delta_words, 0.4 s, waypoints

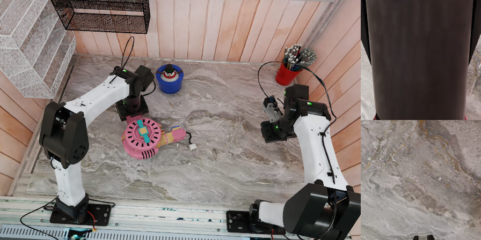R 321 698 343, -4 98 21, 99 0 16, 7. L -175 760 458, -15 98 10, 90 9 43, 60. Camera 853, 2 86 50, 100 -2 0

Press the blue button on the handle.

R right 0 tipaway 0 L left 41 down 2 near 57 tipnear 15 cw 3 tipleft 11 close 13
